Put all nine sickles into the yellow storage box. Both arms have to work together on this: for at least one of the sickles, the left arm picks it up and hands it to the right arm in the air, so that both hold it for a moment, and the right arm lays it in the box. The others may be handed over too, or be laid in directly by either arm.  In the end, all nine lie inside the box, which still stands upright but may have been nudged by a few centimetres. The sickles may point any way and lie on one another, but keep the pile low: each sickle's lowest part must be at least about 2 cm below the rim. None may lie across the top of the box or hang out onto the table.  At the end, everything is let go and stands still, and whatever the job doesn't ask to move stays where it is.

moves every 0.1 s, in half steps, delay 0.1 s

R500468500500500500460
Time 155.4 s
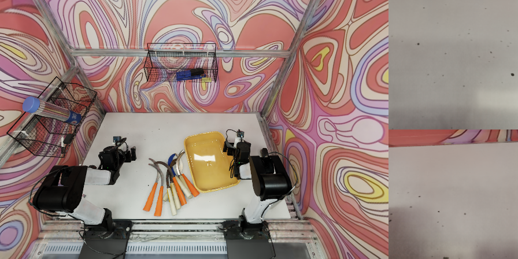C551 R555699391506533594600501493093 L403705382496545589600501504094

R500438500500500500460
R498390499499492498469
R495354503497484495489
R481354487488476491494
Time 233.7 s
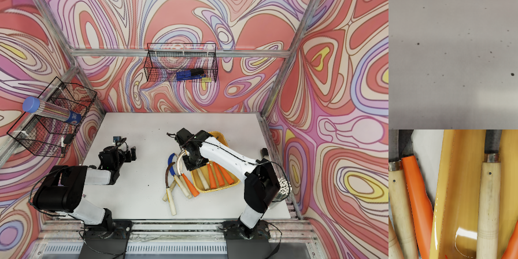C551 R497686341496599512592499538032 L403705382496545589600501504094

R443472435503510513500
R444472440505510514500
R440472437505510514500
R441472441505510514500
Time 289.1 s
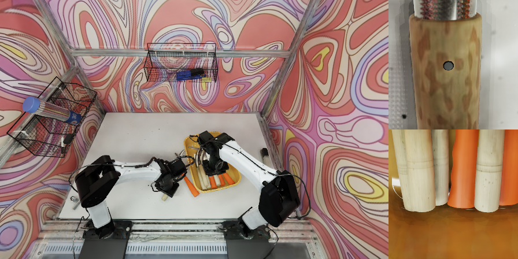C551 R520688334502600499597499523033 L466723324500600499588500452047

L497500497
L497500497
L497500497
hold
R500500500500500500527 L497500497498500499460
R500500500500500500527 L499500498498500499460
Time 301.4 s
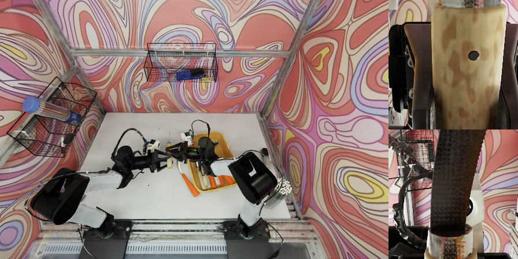C551 R466669356401502513502600499020 L474670343599501512501400501050

R503504497
R503504497
R503504497
R503504497
R503506497 L469500498
R502508499 L439500496
R502508499 L444500493
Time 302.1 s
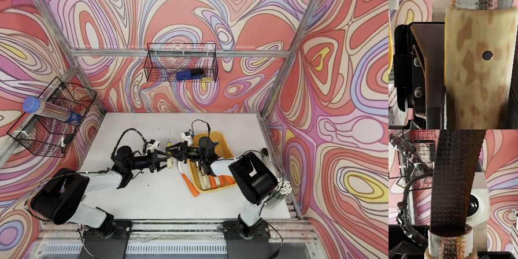C551 R466669356401502513502600499020 L472671344599501513501400502050

R519512499501498488490 L442494493505504503500
R537518500504498478490 L438494494507506506500
R544520497503496472490 L430498498508504508500
R554530498504496462490 L433500503514498518500
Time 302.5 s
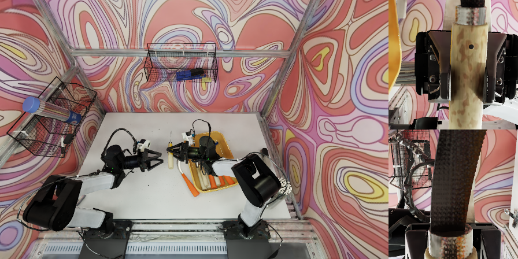C551 R468668356401506514506600502020 L461671346599503517503400501050

R555544494502492453490 L443502504518496527500
R555546494502490447490 L446500508522490535500
R556542492503490443490 L448510509521486539500
R555544488501490440490 L451526506516484541500
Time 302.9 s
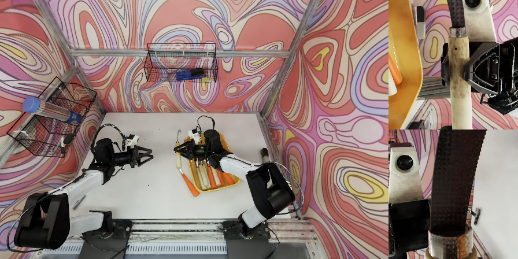C551 R476670357404525515526596508020 L451668349596512524515402490050

R558548484499490440490 L452528508515482543500
R560550485500492438490 L452520510519480544500
R564548484500494438490 L451512514523480545500
R564544484500494438490 L452508516526478544500
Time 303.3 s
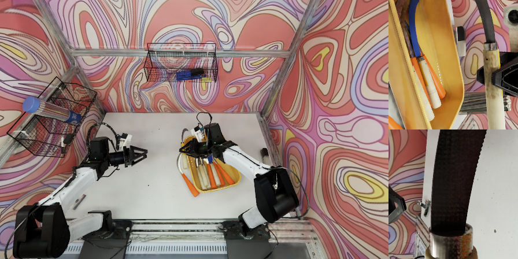C551 R483673357414549514550585514020 L444672351589528536535408485050

R566538484501494440490 L451504520528478545500
R566536486501496440490 L451502522528476545500
R568536487501496440490 L450496524529476545500
R567536489500496438490 L449492528529474545500
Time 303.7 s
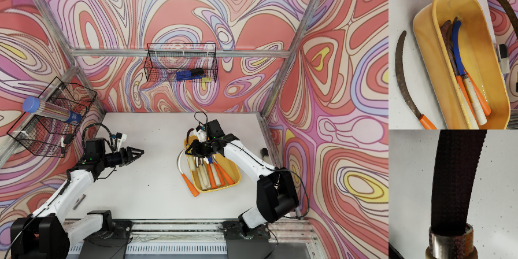C551 R491677356430569516571568519020 L437675354577541548556419480050

R567534489502496438490 L449490528529474545500
R567534489500496438490 L449490528529474545500
R568540485498496437490 L447490527529474545500
R572542486498496437490 L449492528529476545500
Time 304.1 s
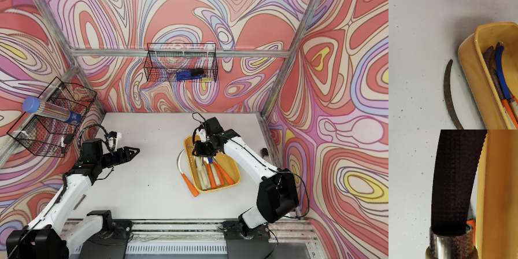C551 R499679356450584521586545524020 L430675357560549563574436479050

R575542489498496437490 L447496527529476545500
R581556490499496442490 L447498527529476545500
R585566492498498444490 L447494529530474543500
R567560491497498458490 L460488525526480534500
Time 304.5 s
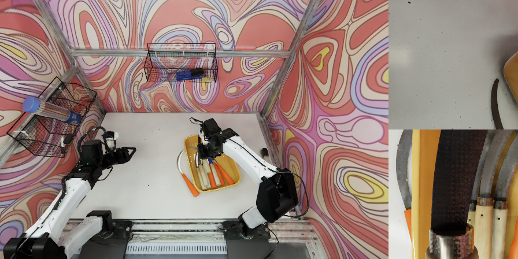C551 R508683356473593524594521527020 L423677360542552574588455482050

R551574489493500471490 L462482525525482529500
R535582493494500484490 L463482523526484528500
R529598493492502490490 L460482525525484529500
R519572499493502494490 L472482519521488522500
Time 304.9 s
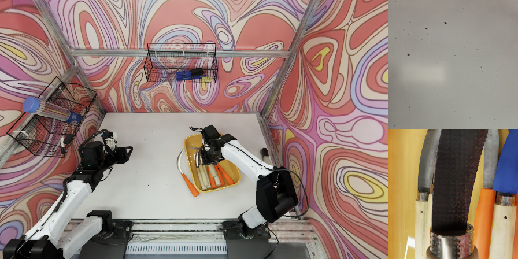C551 R515694354485596523595508529020 L418678363528551581594470487050

R513568507 L472478521523488523500
R506570510 L470478521523490521500
R508582502495502497490 L468480518522488520500
R509578498493502496490 L470478519520490520500
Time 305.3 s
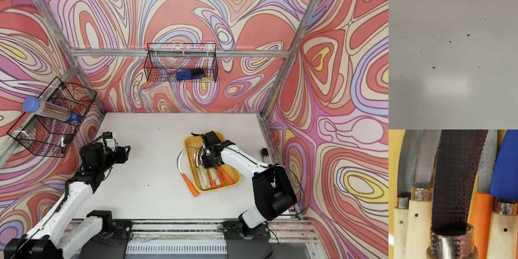C551 R516703354485596524595508529020 L414678365519549585598481489050

R506558502495502497490 L477476517519492515500
R505536503 L475478518519492515500
R506524502495504497490 L473484518517492515500
R509522496493504496490 L470484519517490515500
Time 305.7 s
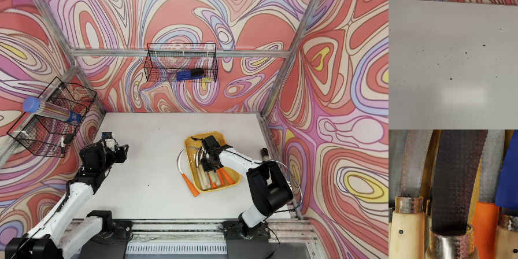C551 R516710355485596525595507529020 L411678366513545588599489492050

R511522490491504496490 L473484518515492514500
R511524489489504495490 L473482516515492512500
R514524487489504493490 L473482516515492512500
R512522487489504495490 L475484516515492512500
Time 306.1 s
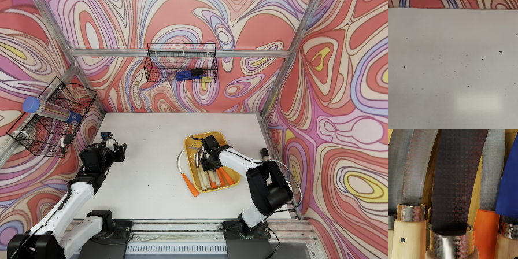C551 R515710355485596525595507529020 L407678368507543590600495495050

R511514489491504496490 L477484515514494510500
R508506492494502498490 L485482510513496507500
R504502493 L487480509511496505500
R501500496 L494482507510498503500
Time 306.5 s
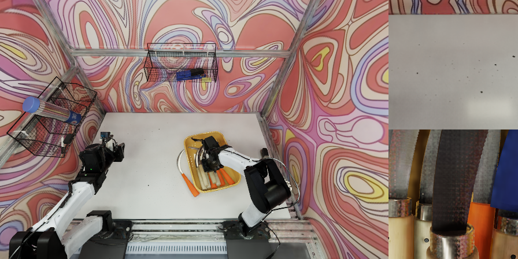C551 R517712354487597522596506528020 L405678369503540591600499497050

L495484505508498502500
L495486505506498502500
L495486505506498502500
L495488505506498500500
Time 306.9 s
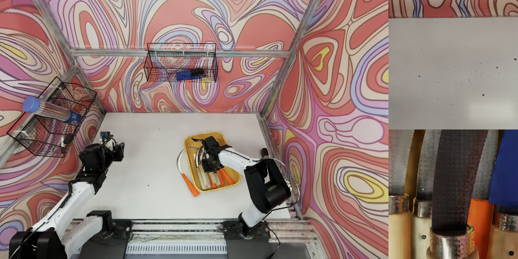C551 R517712354487597522596506528020 L405677370503539592600500497050

L497490503
L498492501
hold
hold
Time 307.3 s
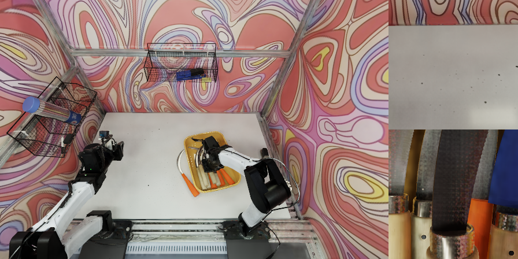C551 R517712354487597521596506528020 L404676370502537593600500498050

hold
R498500499500500500514
R500500500500500500513
R500500500500500500511
hold
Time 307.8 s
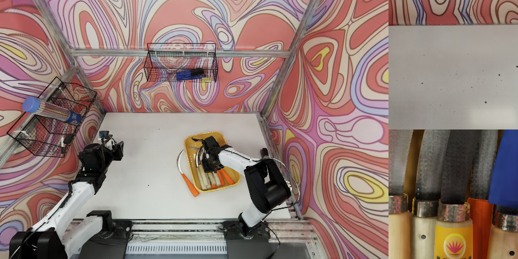C551 R517712354487597521596506528031 L404676370502537593600500498050

hold
hold
R500474500
R500448500
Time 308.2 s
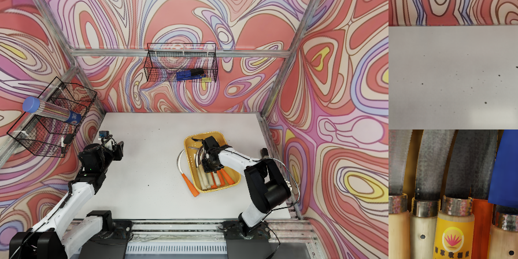C551 R517712354487597521596506528031 L404676370502537593600500498050

R492410500501498498500
R483376502503496497500
R460374485499488489500
R444392462491482479500
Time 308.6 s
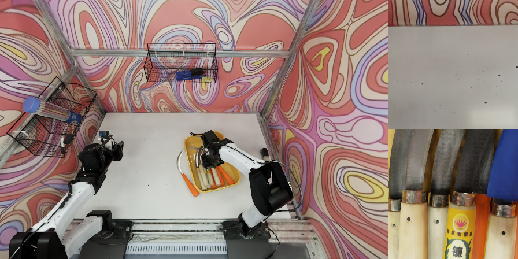C551 R515700355487597522596506529031 L404676370502537593600500498050

R436434444485478471500
R441468441480480466500
R462496449480486466500
R462496455484486467500
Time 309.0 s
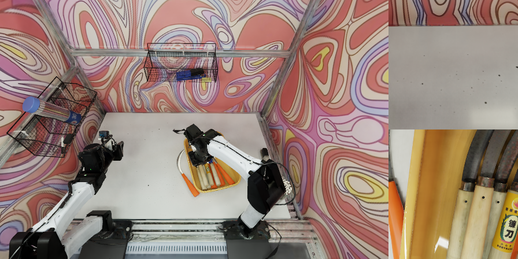C551 R501688349493598516591500542031 L404676370502537593600500498050

R458488462487486470500
R453484467491486473500
R471490476494492478500
R483494477495494480500
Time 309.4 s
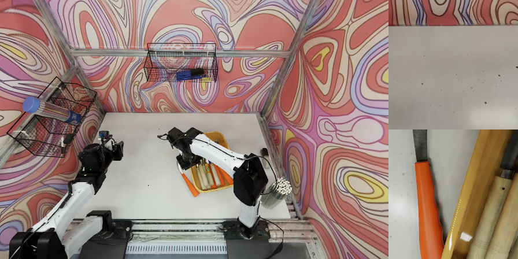C551 R491687344502599510586493550031 L404676370502537593600500498050

R489494479496496482500
R482492483498496485500
R479494484499496487500
R485494488499496487500
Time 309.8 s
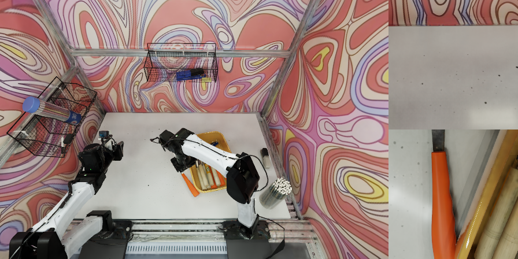C551 R487686341507599508584490553031 L404676370502537593600500498050

R490494491499498487500
R490494491499496489500
R492496492499496489500
R490498491499496489500
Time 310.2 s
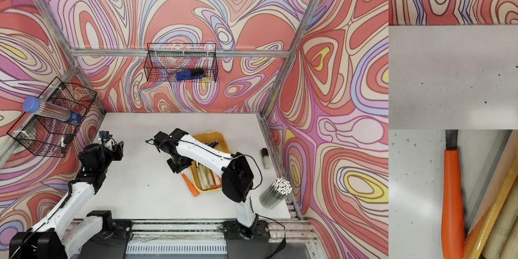C551 R484686339509599507583488554031 L404676370502537593600500498050

R491498494501498490500
R497498495501498490500
R503498497502498492500
R506498500502498492500
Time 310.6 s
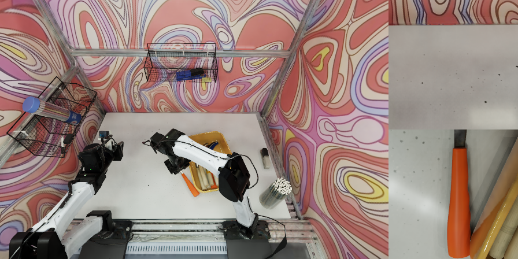C551 R483686338511599506582487555031 L404676370502537593600500498050

R504498501502498494500
R504498501502498494500
hold
hold
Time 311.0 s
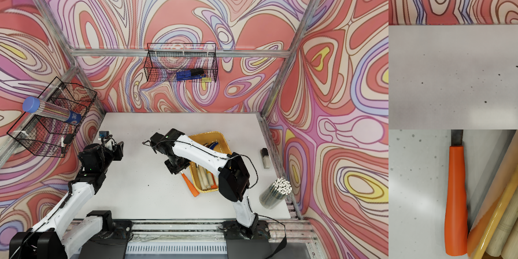C551 R483685338512599506582486555031 L404676370502537593600500498050

hold
hold
hold
hold
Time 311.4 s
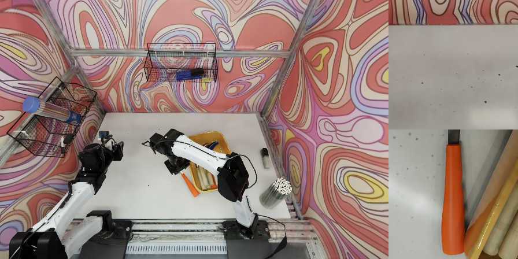C551 R483685338514599507582485556031 L404676370502537593600500498050

R494520509501500498500
R491538518501500496500
R485560527502500492500
R481566532502500492500
R483562533503500495500
R487538526
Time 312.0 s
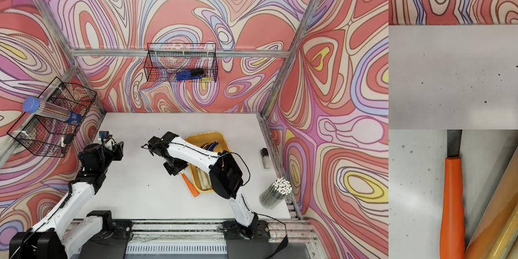C551 R482694341520598506580480556031 L404676370502537593600500498050

R492528523
R495526519
R500532516
R505536514
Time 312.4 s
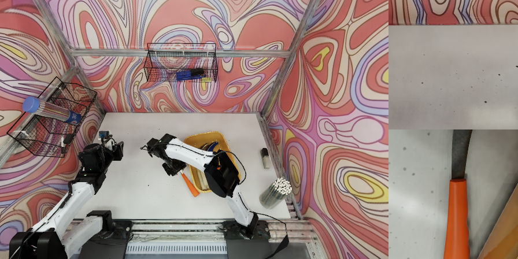C551 R480698343520598508580480556031 L404676370502537593600500498050

R505536514
R505532514
R507530514
R507530512
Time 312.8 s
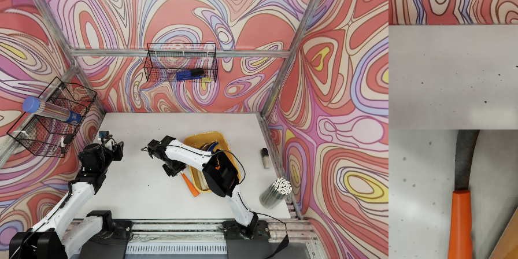C551 R479702343519598508581480556031 L404676370502537593600500498050

R509528513
R508524510
R508518508
R509514506
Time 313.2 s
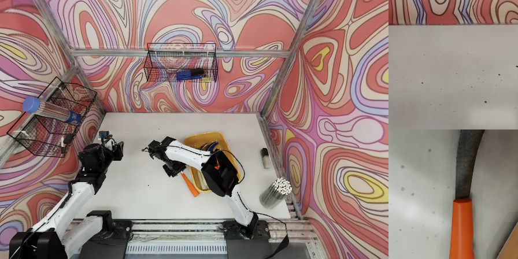C551 R479704344519598508581480556031 L404676370502537593600500498050

R511514507
R511514507
R509510506
R503504505
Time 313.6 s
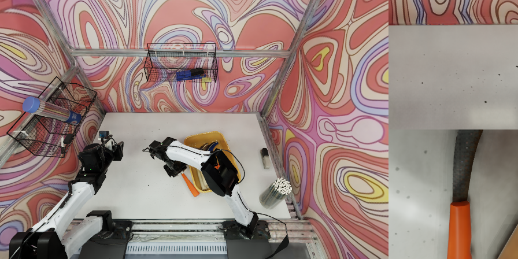C551 R480705345519598508581480556031 L404676370502537593600500498050

hold
hold
hold
hold
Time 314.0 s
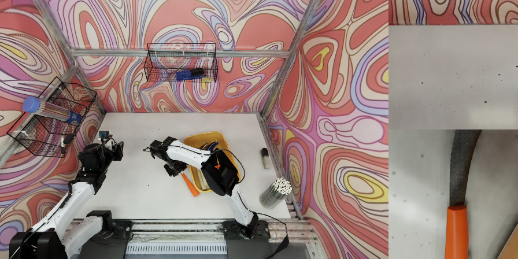C551 R480706345519598508580480556031 L404676370502537593600500498050

R504514499
R508526500
R510544503
R508548508
R501538511
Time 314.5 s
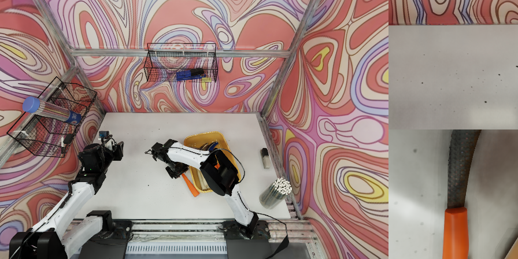C551 R482711344521598507580479556031 L404676370502537593600500498050

R497532512
R495528511
R497526510
R500526508
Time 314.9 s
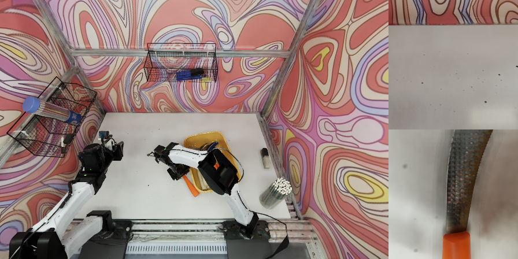C551 R483716345520598507580479556031 L404676370502537593600500498050

R500520508
R498518508
R498516508
R500516506
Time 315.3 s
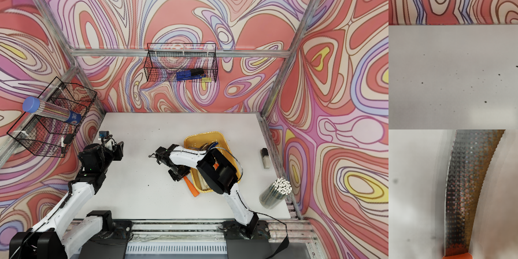C551 R484720346520598507580479556031 L404676370502537593600500498050

R501514504
R501508504
R499506504
R499506504
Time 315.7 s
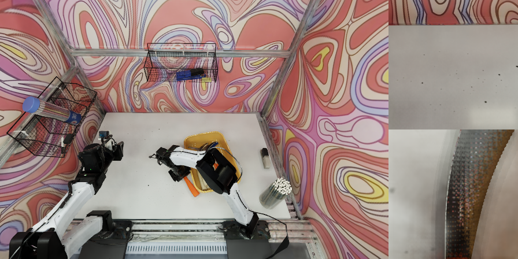C551 R484721346520598507580480556031 L404676370502537593600500498050

R499506504
R501506504
R501506504
R501506504
R501506504
R501506502500502500468
R501506502500502500468
R501504502500502500483
R499504502500502500483
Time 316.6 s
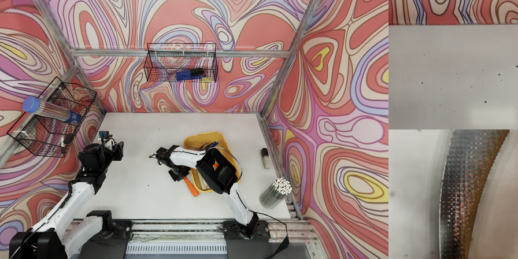C551 R484722346519598508580480556018 L404676370502537593600500498050

R499504502500502500483
R499504502
R499504502
R499504502
hold
R493490494
R485478486
R477448477
R468420471
R471378470
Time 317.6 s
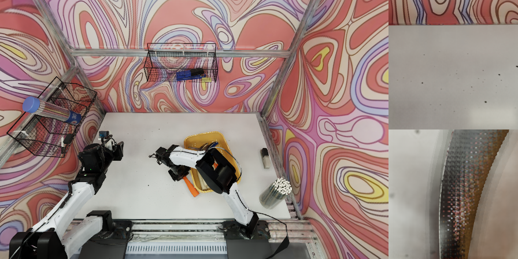C551 R483720346520598507581479555018 L404676370502537593600500498050

R481350472500498500490
R496376474
R509410475
R515440473
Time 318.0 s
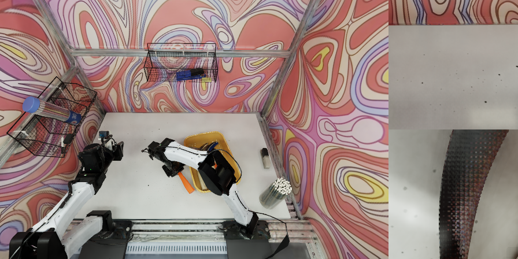C551 R478707346519598508581479555018 L404676370502537593600500498050

R509450475
R501452482
R497454487503498505490
R493464494504498507490
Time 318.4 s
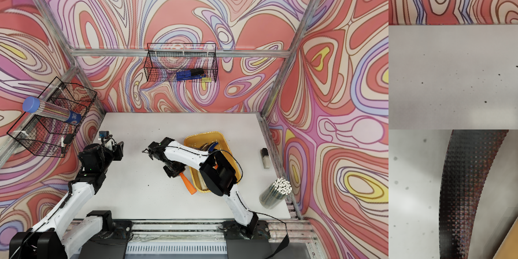C551 R480704343522597506580478556018 L404676370502537593600500498050

R496480499
hold
R498508499
R498510499
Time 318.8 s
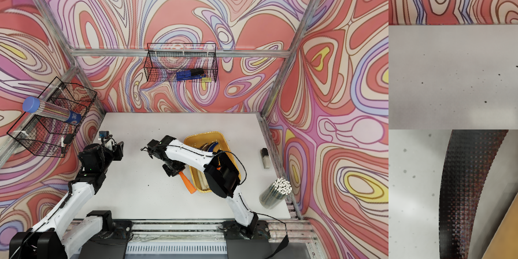C551 R480699342519598508580479556018 L404676370502537593600500498050

R498510499
R498510499
R498510499
R498508499
R498508499
R500508500
R500508500
R501508498
R501508498
R502506499
